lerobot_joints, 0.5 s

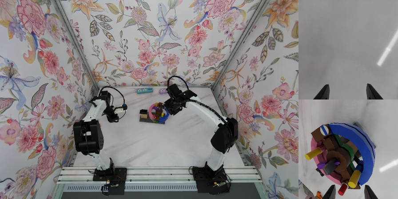R joints 33 105 99 -61 -3 85, 360 -64 182, 30 25 -92, -72 -57 -39, 36. L joints 5 100 79 -64 11 69, 337 304 108, 11 -19 -98, -90 -44 -2, 46. Camera -128 70 892, 63 -1 -77, -1 -100 0
{"right_j1.pos": 32.6, "right_j2.pos": 104.9, "right_j3.pos": 99.4, "right_j4.pos": -61.3, "right_j5.pos": -2.8, "right_j6.pos": 84.7, "right_grip.pos": 39, "left_j1.pos": 5.3, "left_j2.pos": 100.2, "left_j3.pos": 79.0, "left_j4.pos": -64.1, "left_j5.pos": 11.1, "left_j6.pos": 69.2, "left_grip.pos": 49}

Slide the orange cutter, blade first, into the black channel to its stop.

{"right_j1.pos": 32.4, "right_j2.pos": 105.0, "right_j3.pos": 99.4, "right_j4.pos": -58.6, "right_j5.pos": -2.6, "right_j6.pos": 85.2, "right_grip.pos": 9, "left_j1.pos": 8.3, "left_j2.pos": 112.2, "left_j3.pos": 88.0, "left_j4.pos": -71.3, "left_j5.pos": -14.3, "left_j6.pos": 72.0, "left_grip.pos": 48}
